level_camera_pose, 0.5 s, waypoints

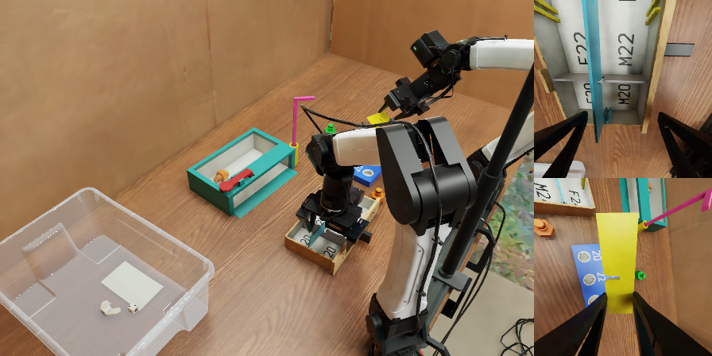R 311 614 943, -61 78 13, -54 -54 64, 33. L 135 712 615, 0 100 1, 83 1 -56, 91. Camera 779, 0 66 75, 100 0 0
R578653486439578513446446564033 L534678404500600501583501444091

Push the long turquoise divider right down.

R578653486439578513445446564027 L534682403500600499582499443091
